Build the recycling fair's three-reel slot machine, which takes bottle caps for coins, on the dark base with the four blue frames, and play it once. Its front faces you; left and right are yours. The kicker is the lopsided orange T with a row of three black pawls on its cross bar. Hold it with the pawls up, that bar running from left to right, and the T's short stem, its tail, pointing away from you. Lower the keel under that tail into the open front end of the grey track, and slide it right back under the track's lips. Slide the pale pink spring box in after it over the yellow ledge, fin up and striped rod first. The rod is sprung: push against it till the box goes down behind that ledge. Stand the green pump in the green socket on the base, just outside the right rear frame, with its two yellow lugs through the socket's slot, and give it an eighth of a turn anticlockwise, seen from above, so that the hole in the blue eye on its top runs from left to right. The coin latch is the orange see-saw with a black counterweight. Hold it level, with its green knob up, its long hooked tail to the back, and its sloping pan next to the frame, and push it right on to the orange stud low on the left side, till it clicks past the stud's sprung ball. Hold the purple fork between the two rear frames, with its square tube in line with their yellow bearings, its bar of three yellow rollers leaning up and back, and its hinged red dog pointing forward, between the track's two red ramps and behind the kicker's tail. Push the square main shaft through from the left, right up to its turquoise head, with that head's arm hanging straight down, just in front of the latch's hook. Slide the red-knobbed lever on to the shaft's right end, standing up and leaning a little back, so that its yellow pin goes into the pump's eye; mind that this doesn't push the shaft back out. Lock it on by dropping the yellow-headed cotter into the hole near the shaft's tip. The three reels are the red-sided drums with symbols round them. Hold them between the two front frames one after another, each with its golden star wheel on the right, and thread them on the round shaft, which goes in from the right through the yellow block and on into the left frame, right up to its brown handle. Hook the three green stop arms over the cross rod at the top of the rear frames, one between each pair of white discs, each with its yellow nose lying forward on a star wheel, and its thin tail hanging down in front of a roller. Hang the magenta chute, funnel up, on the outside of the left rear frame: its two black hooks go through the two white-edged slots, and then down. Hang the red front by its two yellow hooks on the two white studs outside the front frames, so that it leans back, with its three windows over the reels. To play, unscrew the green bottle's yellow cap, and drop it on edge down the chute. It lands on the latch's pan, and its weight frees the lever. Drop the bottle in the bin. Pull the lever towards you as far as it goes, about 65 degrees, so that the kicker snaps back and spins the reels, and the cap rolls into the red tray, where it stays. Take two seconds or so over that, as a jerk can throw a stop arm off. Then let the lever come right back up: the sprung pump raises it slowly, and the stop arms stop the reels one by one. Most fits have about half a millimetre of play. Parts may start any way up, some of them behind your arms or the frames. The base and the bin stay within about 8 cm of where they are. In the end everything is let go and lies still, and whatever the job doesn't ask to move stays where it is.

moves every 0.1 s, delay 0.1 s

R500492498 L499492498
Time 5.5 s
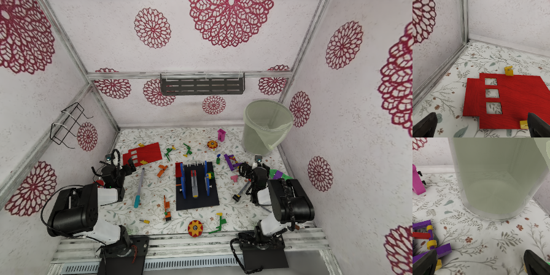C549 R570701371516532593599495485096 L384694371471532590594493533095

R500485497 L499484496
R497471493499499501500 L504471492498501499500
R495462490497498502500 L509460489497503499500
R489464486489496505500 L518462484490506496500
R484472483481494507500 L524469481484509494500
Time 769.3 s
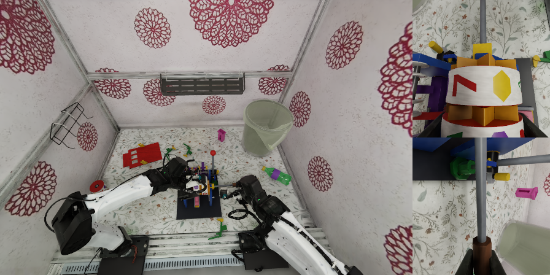C549 R540686333477569569496429570017 L492686329563576516505517402072

R499500500500499500495
R499500500500499500495
R499500500500499500508
hold
hold
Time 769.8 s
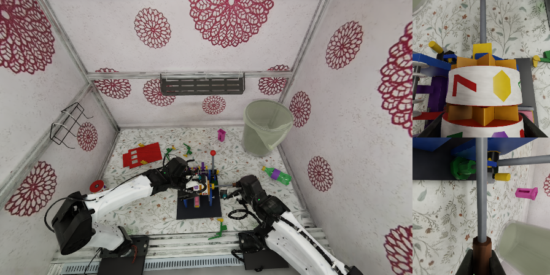C549 R540686333477569569496429570017 L492686329563576516505517402072

hold
R496500500 L502498500500501499500
R494499500500499502500 L503497500501501498500
R492499500 L503497500
R489498500500498503500 L503497500
R489497500500498503500 L503497500
R487496501500497504500 L503497500
R484495501500497505500 L503497500
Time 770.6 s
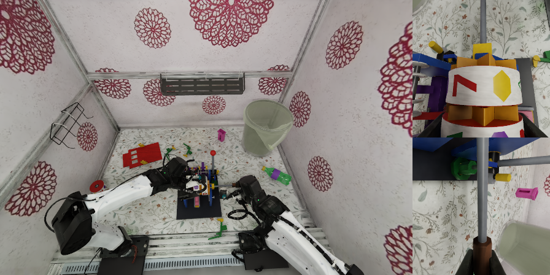C549 R540686333478569569496429570017 L492686329563576516505517402072

R482495501500496506500 L503497500
R480494501501495507500 L503497500
R477493500501494508500 L503497500
R476492500501494508500 L503497500
R473491500501493509500 L503497500
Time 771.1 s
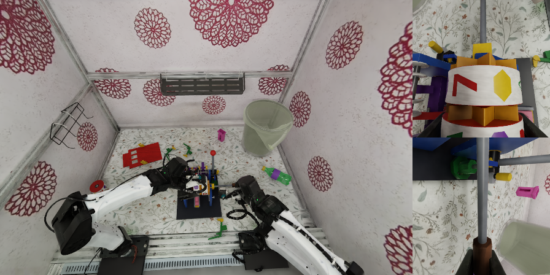C549 R540686333480569569496429570017 L492686329563576516505517402072

R471491500501492510500 L503497500
R500500500500500500500 L500500500500500500500
hold
hold
R498500499
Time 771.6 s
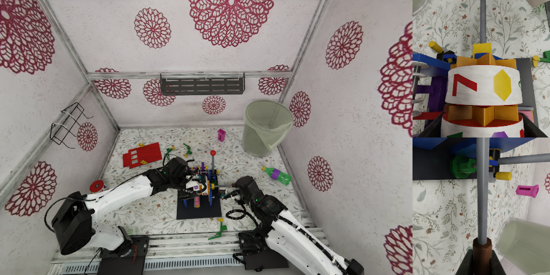C549 R540686333481569569497429570017 L492686329563576516505517402072

R498500499
R498500499 L500499500
R498500499 L499499501
R498500499 L499500503
L499501503
L499501503
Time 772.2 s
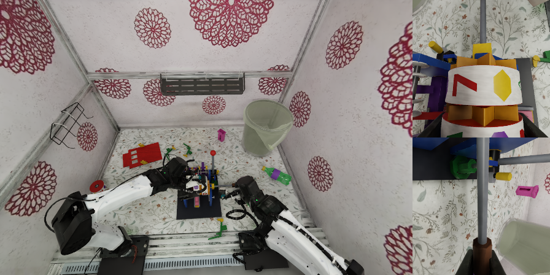C549 R540686333480569569496429570017 L492686329563576516505517402072

L499502501
L500502499
L500502498
L500501497
L499501500
L499501502
L499501502
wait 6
L499501500
L498501499
L498501499
hold
L498501499
L499501499
L499501499
L499501499
L499501499
hold
L499501499
hold
hold
hold
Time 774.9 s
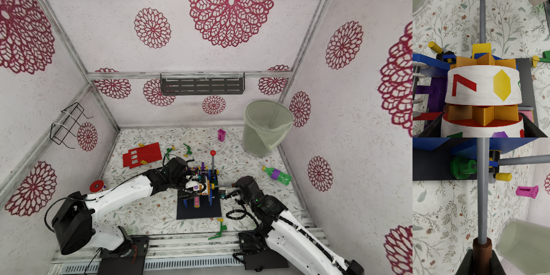C549 R540686333480569569496429570017 L492686329564576516505517401072

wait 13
L498502500
L497503501
L497503500
L498503500
L498503500
L498503500
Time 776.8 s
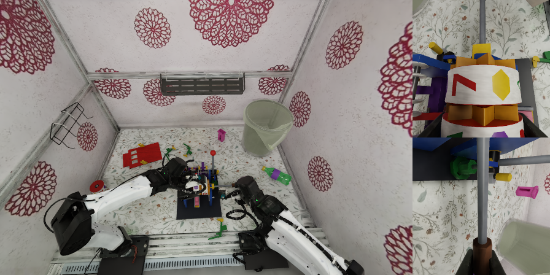C549 R539686333480569569496429570017 L492686329564575516505517402072

L498503500
L498503500
L498503500
L498503500
L498503500
L498502500
L498502499
L498503499
L498503499
L498502499
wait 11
R499499500500498501514
R499497500499496502512
R501497501500498501507
R505495503
R506495504503502499500
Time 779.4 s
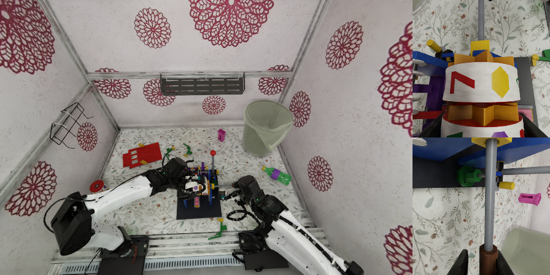C549 R537687332474571566495431572029 L491687329564576516504517401072

R507495504503502498500
R508495504503503498500
R508495505503503498500
R507495504503503498500
R506496504502503499500
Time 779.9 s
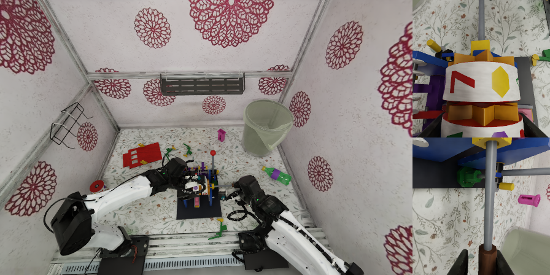C549 R538687332473570566494431572029 L491687329564576516504517401072

R504496503502502499500
R503497502
R502497502
R501497501
R500498501
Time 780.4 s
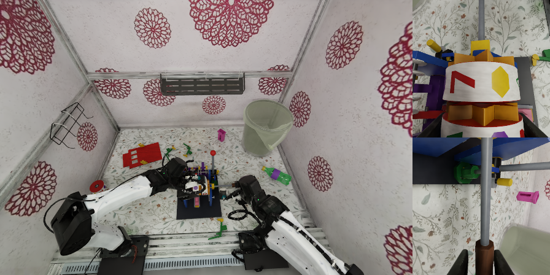C549 R539686333475570567495430571029 L491687329564576516504517401072

R499498501
R499498500
R499498500
R499498500
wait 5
R500499500500500500495
R500500500500500500495
R500500500500500500495
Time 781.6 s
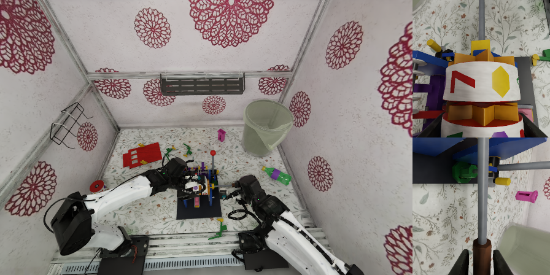C549 R539685333475569568495429570025 L491687329564576516504517401072

R500501500499500500495
R500501500499500500495
R500501500500500500495
R499502499499500500495
R500502499499500500495
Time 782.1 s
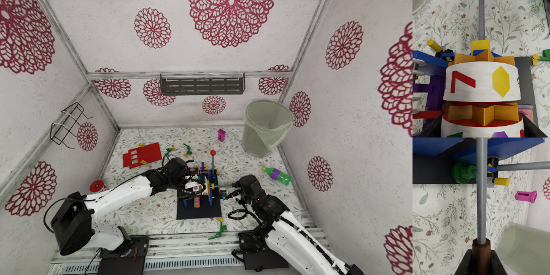C549 R539685333475569568495429570018 L491687329564576516504517401072

R500502500499500500495
R500502500499500500495
R499502499499500500495
R500501499499500500508
R500501500
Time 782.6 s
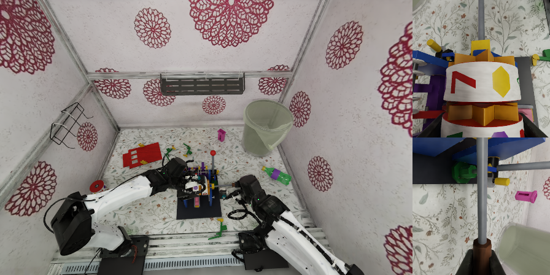C549 R539685333475569568495429570017 L491687329564576516504517401072

hold
hold
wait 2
R499500499
R497500499
R496499499500500501500
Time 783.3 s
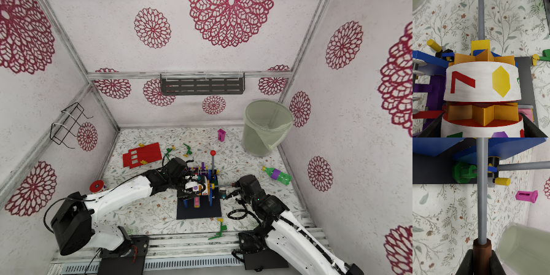C549 R539686333476570568495430571017 L491687329564576516504517401072

R494498499501499502500
R492497500
R490497500501499503500
R488496500501499504500
R487496500501498504500
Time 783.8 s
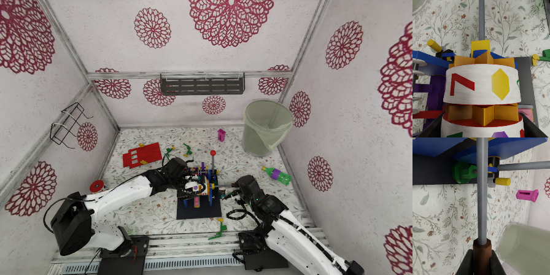C549 R538686333477570568496430571017 L491687329564575516505517402072

R485495500501498504500
R483495500501497505500
R483495500501497505500
R484495501502497505500
R483494501502497505500
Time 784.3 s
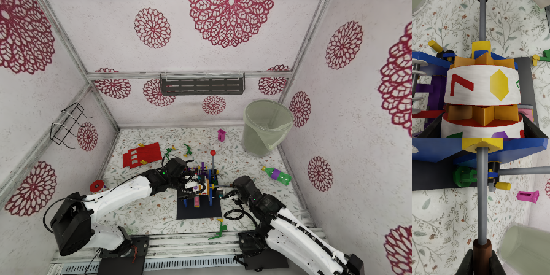C549 R536686332477570568497430571017 L491686329564575516505517402072

R483494501502497505500
R482493501502497505500
R482493501502497505500
R483493501502497505500
R486493501502497505500
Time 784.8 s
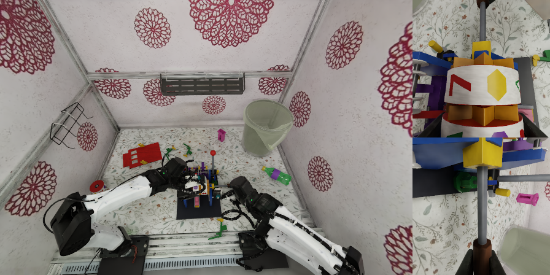C549 R533686332477570567497430572017 L491686329564575516505517402072

R489493501503497505500
R489493501503497505500
R489493501503497505500
R490493501503497505500
R491494501502497504500
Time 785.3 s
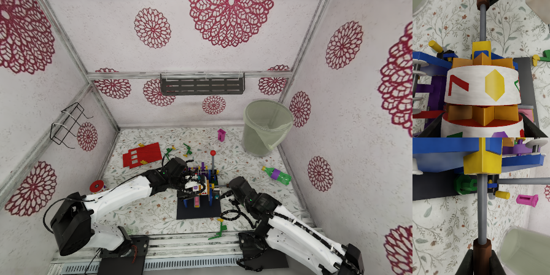C549 R532686332476570567497430571017 L491686329564575516505517402072

R492495502502498504500
R493496502502498503500
R495495502502499503500
R497496502
R499498502
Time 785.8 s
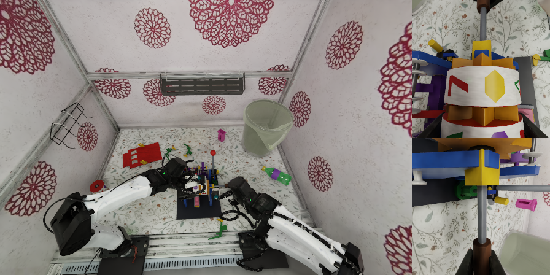C549 R530685332473569567496430571017 L491687329564575516505517402072

R500498502
R500498502
R501498502
R501498502
R501498502
R500498502
R501498502
R501499502
R500499502
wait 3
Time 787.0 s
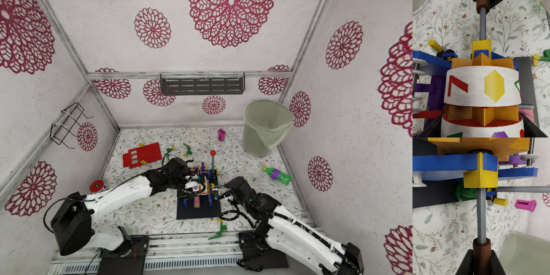C549 R530685332472569567497430571017 L491687329564575516505517402072

hold
L502499499500500500515
R500501501500501502500 L504498499500500500515
L504498500500500500509
L503498501
L502497502
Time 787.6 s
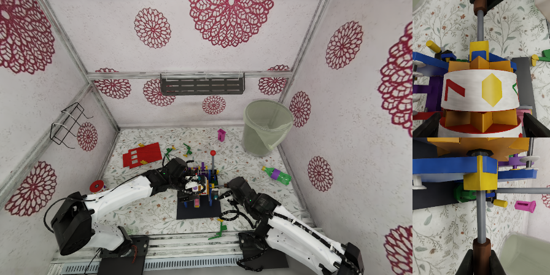C549 R529685332471568567497429571017 L492687329564576515504517401086

L502496502
R503500501 L502496502
R505500501 L502496503
R507500501 L501496503
R509500501 L500498503
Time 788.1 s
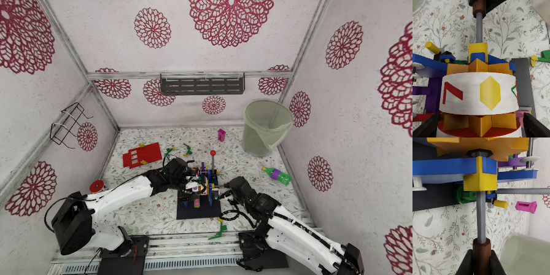C549 R529686332470569566498430572017 L492686329564575515504517401086

R510500501
R511500501
R511499501
R512499500501501497500
R510499500501501497500
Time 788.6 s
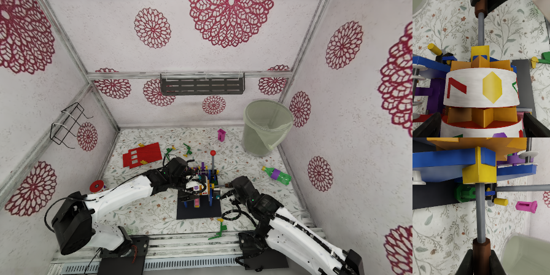C549 R531686332468568566499430571017 L493686329564575515504517401086

R510500500501502497500
R508501500500502497500
R508501500500502497500
R508501500500502497500
R508501500500502497500
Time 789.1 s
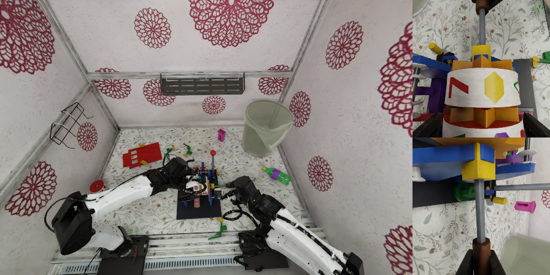C549 R531685332468567567498429571017 L492686329564575516505517402086

R507501500499503497500
R506501500499503498500
R506501500499503498500
R505501500499502498500
R504501501500504495514
R502500501500505492512
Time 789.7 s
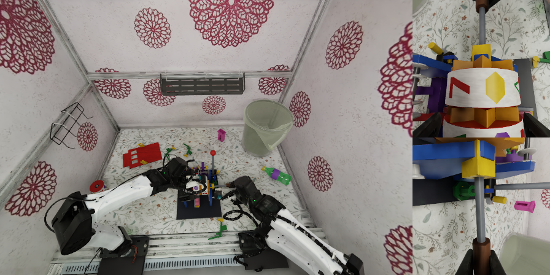C549 R532685333470567568500429570022 L492686329564575516505517402086

R500501500500503492507
R498503498498500493500
R498502497498499496500
R497502496498498497500
R497502496498497497500
